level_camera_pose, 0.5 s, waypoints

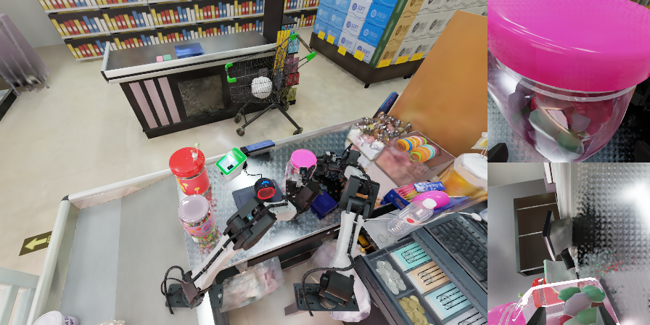R 349 797 673, -85 16 50, 7 98 -20, 39. L 263 777 542, 23 33 91, 97 -16 -19, 94. Camera 842, -1 76 64, 100 2 0
R587699418415516550507598480039 L566694386523533591597484481094

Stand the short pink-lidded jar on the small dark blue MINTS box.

R585695418413513547505598483038 L566694387524532592597482481094
